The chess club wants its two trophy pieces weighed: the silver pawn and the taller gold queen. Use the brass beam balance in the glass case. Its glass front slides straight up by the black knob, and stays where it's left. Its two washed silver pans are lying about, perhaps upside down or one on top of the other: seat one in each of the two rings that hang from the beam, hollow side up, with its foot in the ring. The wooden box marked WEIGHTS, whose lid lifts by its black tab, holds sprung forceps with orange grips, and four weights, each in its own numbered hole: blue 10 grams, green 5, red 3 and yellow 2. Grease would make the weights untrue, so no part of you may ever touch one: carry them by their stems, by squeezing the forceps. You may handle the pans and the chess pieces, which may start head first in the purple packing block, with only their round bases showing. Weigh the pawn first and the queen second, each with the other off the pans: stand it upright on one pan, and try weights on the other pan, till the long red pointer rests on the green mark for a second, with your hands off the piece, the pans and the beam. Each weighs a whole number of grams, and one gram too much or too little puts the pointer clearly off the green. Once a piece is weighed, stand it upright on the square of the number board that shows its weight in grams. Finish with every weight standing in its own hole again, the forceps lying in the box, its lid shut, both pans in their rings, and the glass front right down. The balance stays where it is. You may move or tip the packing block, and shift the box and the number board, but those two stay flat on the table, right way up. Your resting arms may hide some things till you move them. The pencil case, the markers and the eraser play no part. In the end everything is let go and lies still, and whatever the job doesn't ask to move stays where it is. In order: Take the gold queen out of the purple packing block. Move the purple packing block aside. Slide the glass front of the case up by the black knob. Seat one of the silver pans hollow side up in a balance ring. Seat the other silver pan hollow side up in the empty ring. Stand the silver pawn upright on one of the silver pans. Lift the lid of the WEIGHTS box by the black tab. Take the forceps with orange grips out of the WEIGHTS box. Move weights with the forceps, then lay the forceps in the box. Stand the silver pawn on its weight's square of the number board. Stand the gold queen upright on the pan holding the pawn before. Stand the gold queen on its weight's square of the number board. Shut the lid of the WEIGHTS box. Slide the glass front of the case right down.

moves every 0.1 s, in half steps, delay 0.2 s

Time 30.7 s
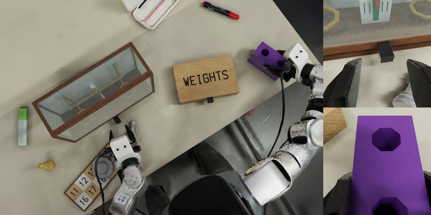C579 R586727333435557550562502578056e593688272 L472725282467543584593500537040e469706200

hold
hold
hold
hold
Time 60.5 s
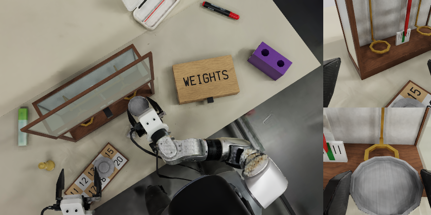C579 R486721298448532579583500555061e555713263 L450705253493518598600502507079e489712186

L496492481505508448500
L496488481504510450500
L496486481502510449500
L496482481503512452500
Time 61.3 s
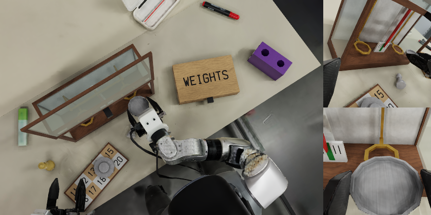C579 R486721298448532579583500555061e555713263 L445699246507512599586450500079e478707186

L503490492500510478500
L503490492499510480500
L502488494500510481500
L502492494500508486500
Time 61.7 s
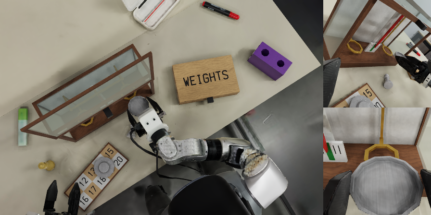C579 R486721298448532579583500555061e555713263 L444696245513510599580440496079e474704186

L504498498499506490500
L507500500499506494500
L509502501498506496500
L509502501498504496500
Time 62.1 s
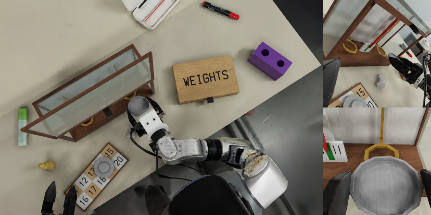C579 R486721298448532579583500555061e555713263 L443695244515509598577436494079e472703186

L509502501
L506502502
L504502500
hold
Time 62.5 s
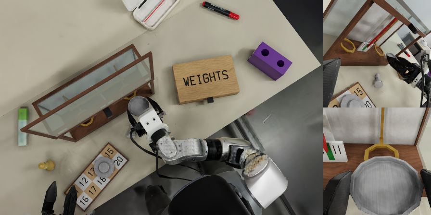C579 R486721298448532579583500555061e555713263 L444695244516509598575434493079e472702186

hold
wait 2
R486506517
R473512535502500501500
R465510551
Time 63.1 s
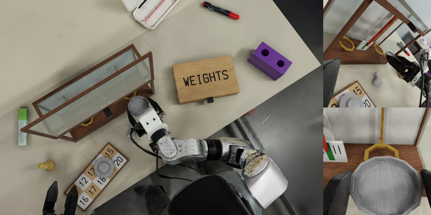C579 R485721298448533579583500556061e554712264 L444695244517509598575434493079e472702185

R471506553
R481502540
R486504534
R484502528
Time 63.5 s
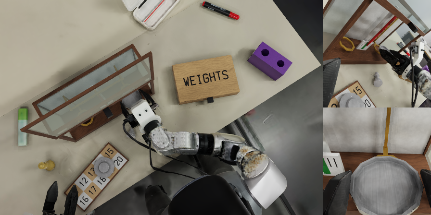C579 R480723305448532579583499556061e550711266 L444695244517509598575434493079e472702185

R484502528
R490500520
R494502513
R497504508
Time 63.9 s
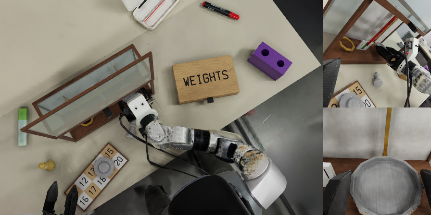C579 R478725309448533579583499555061e548710267 L444695244517509598575434493079e472702185

R496502507
R497504505
R498508503
R498508503
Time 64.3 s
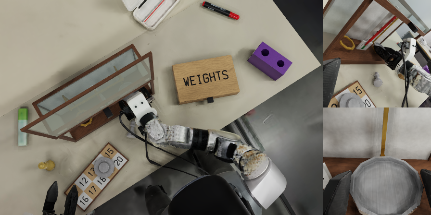C579 R478726310448532579583500555061e548710267 L444695244517509598575434493079e472702185

R499506502503498499514
R497500501503498499509
R498498499502500501505
hold
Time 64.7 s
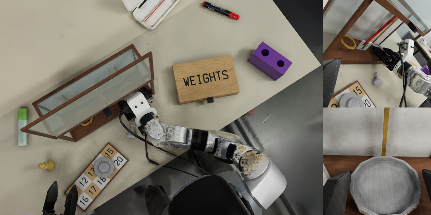C579 R478728310448532579583500555067e548710267 L444695244517509598575434493079e472702185

hold
hold
hold
hold
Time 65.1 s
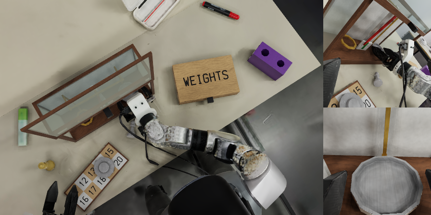C579 R477728310447531579583500555070e548710266 L444695244517509598575434493079e472702185

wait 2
R515496476
R530492450
R525490454
R521486452500496500500
R527488446499496497500
R521492438498484496509
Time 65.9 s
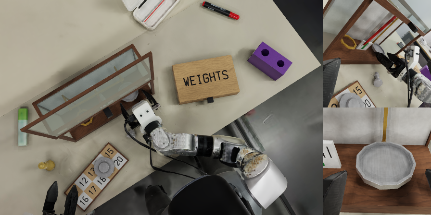C579 R481727304447531579583500555070e552712264 L444695244517509598575434493079e472702185

R506490439499474494509
R491496447497464493506
R482502446495458490500
R479504448495456490500
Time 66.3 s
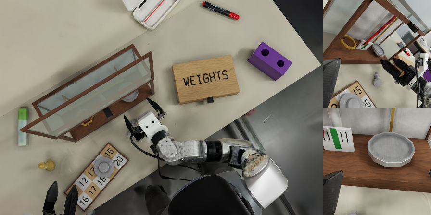C579 R484725294439532573576498565078e557713263 L444695244517509598575434493079e472702185

R476502449495454490500
R478502450495456490500
R480502449493456488500
R480502449493456488500
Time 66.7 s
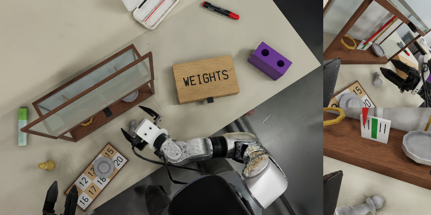C579 R480724287426537557559495580078e559711267 L444695244517509598575434493079e472702185

R482504450493456488500
R484506451495456490500
R484504451495456490500
R483504453495456490500
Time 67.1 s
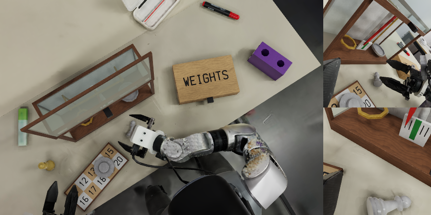C579 R476724278415543532533494594078e558708273 L444695244517509598575434493079e472702185

R483504453494456487500
R485506457494458487500
R487508458494458487500
R485506460494460487500
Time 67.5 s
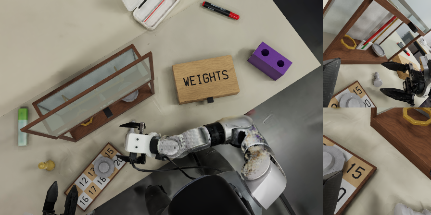C579 R472723270412547510509494599078e555704277 L444695244517509598575434493079e472702185

R485506460494460487500
R492506478495474490500
R492504478495476492500
R491500477495478492500e479490503
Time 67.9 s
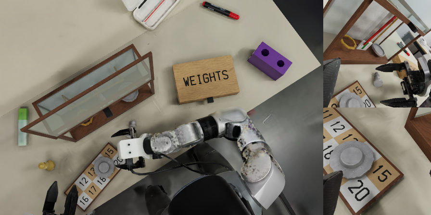C579 R469724262416553486481496598078e550699281 L444695244517509598575434493079e472702185

R487496480496478495500
R492496490498486496500
R492496497499490497500
R492496495498488496500
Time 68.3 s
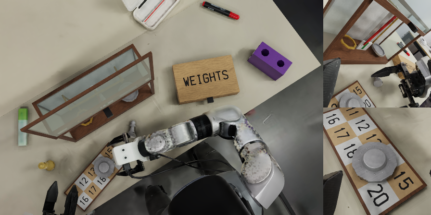C579 R468725258421556474468498595078e546697282 L444695244517509598575434493079e472702185

R490494494497488498500
R489494491497486498500
R489494491497486498500
R490494494498490499500
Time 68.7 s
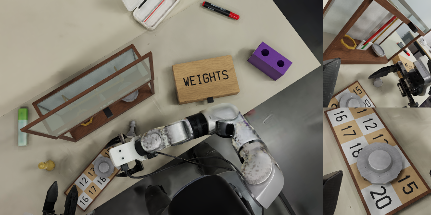C579 R467725256425558468460500592078e544696283 L444695244517509598575434493079e472702185

R493494500
R495492504
R494490506
R493490507
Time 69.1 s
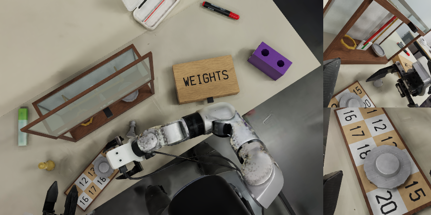C579 R467725254428559463454501589078e542695283 L444695244517509598575434493079e472702185

R494492506
R495492504
R497494501
hold
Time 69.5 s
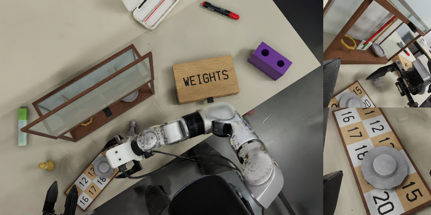C579 R466725255427558463455500589078e542694283 L444695244517509598575434493079e472702185

hold
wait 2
R491516496
R481530493
R482530495
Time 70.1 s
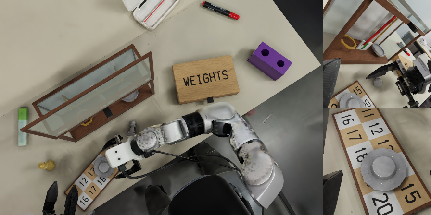C579 R466724254427557463455501589078e541695283 L444695244517509598575434493079e472702185

R487534499
R489534498
R487534494
R492528497
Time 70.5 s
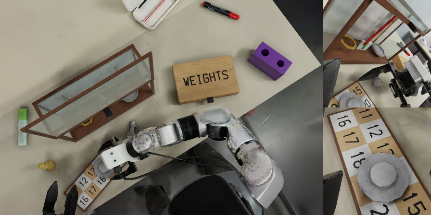C579 R462728253427557463455501589078e539696281 L444695244517509598575434493079e472702185

R497526498
R498524499
R498524496
R498522496
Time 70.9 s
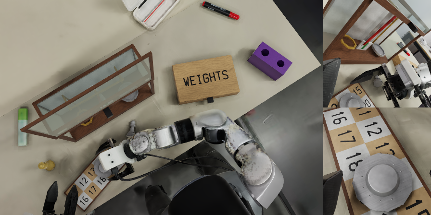C579 R460731253427557463456501590078e537697279 L444695244517509598575434493079e472702185

R498524496
R498522496
R502518497501500498494
R504514498501500498494
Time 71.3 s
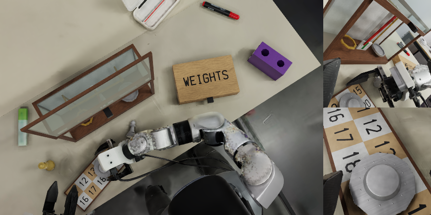C579 R459734252426557463456501590078e536697277 L444695244517509598575434493079e472702185

R505510496501500498488
R504508498501498498488
R505508496501498498488
R504508498501498498488
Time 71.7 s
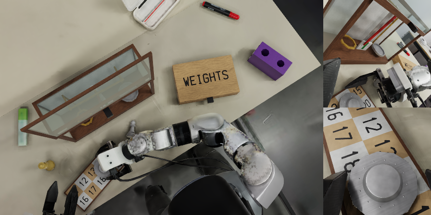C579 R459734252426557463456501590064e536698277 L444695244517509598575434493079e472702185

R504506498501500498488
R504506498501500498494
R504506498501500498494
R504506498501498498494
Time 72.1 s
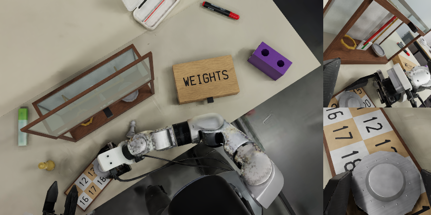C579 R459735252426557463456501590061e536698277 L444695244517509598575434493079e472702185

R503506499499500497504
R504506500
R504506500
R504506500
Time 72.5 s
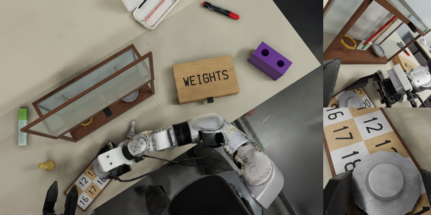C579 R459735252426557463456500590061e536698277 L444695244517509598575434493079e472702185

R503506499
R502504501
R503504499
R503504499
R502504501
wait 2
R503504499
R502504501
R503504499
R503476499
R503450499500500500500
R512434503505500510500
R510420514508502529500
R519422515512500541500
R527428513516500546500
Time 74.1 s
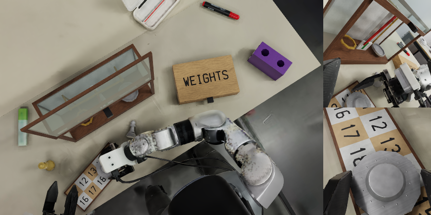C579 R462731252427559465456499590061e539697279 L444695244517509598575434493079e472702185

R528426516520500553500
R530428512520500553500 Le500492488
R527430510520498551500 L506492528502512504500e483486504
R525432509519498548500 L515482557505526508500
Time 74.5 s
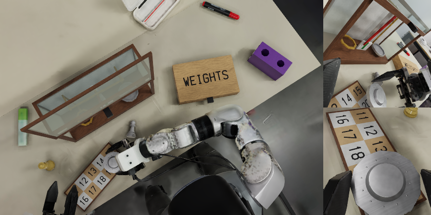C579 R470723256415544472460480589061e551698283 L444695244516510598575434494079e471701186

R519442507516498541500 L515482562505526508500
R522442510516498541500 L525492561503528502500
R527440510518498542500 L533494564503532499500
R523446508515498536500 L528496553503526499500
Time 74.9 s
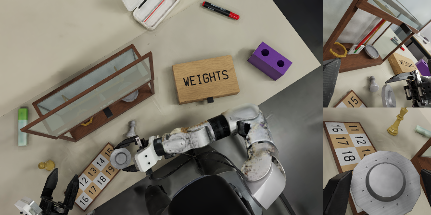C579 R475717258407528476466464587061e561698283 L447692253530508595576438481079e467699190

R525442506515498540500 L535504546500528493500
R531440508517498544500 L547506545501530487500
R541438514521500549500 L561508542501534479500
R542434515522500550500 L569514530500534474500
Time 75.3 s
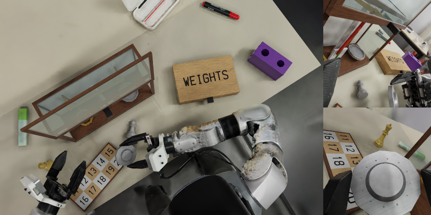C579 R480711261403513479475451583061e568698282 L453690263548504588569437465079e463699197

R543432518521500552500 L575516517499532468500
R546432518521498552500 L575516510501530465500
R547436516522498550500 L577514502501528465500
R550438515524498548500e523500486 L578514498501528465500
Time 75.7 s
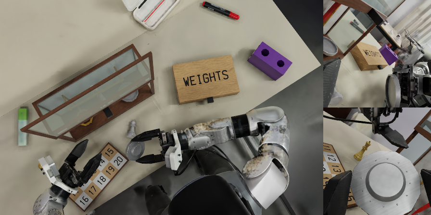C579 R486705264402493481489438578061e575697280 L464693266561496579553428455079e464701201

R550440515524498548500e519502486 L578510498502528463500
R550440518522500550500 L577506499504526464500
R551440516522500550500 L578500500507526464500e527524506
R552444515522498547500 L577496502508528465500e528522508
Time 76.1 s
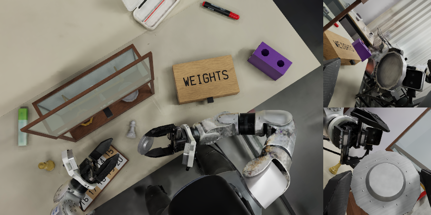C579 R494697267406471480507428569061e579697278 L476696266570481569529419449079e469706203

R552446515523498546500 L576488508514528466500
R553446517521498545500 L575484513517526466500
R551450516518500542500 L568478513518524469500
R545456515517498537500 L558478513517522473500
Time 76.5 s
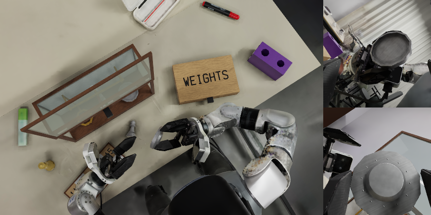C579 R503688270418449475530424557061e580697277 L490695267573461556501419441079e475711206

R538464510514498530500 L549478513516518479500
R526476507509498520500 L531486508510512488500
R514482504504498512500 L526488507510510492500
R508488503 L523488508510508492500
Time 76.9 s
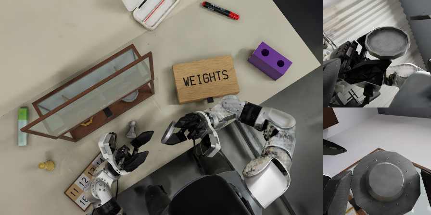C579 R508683272428438470544426551061e579698277 L498692269572447545485425435079e479714210

R506490502 L527486510510508492500
R506490502 L523486508509508494500
R506490502 L522486507509508494500
R503492502 L522488507509508494500
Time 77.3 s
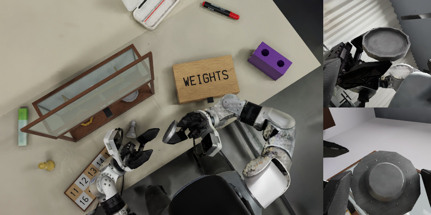C579 R509683273429437470545426550061e579698277 L500691270571442541480429433079e481715212

R503494502 L522488507509508494500
R503496502 L520490506508508495500e498498511
L517492504504506498500e496498507
L511492502502504497500
